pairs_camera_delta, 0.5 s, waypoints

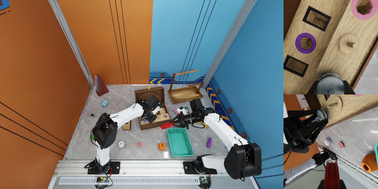R 198 187 761, -82 33 46, 53 74 42, 19. L 73 177 867, 28 45 85, 61 60 -52, 33. Camera 879, -1 -65 -76

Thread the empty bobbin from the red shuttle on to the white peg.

R: position x=+0 y=+0 z=+0 rotation rx=+0.0 ry=+0.0 rz=+0.0 grip=-19 | L: position x=+0 y=+1 z=+1 grip=+13
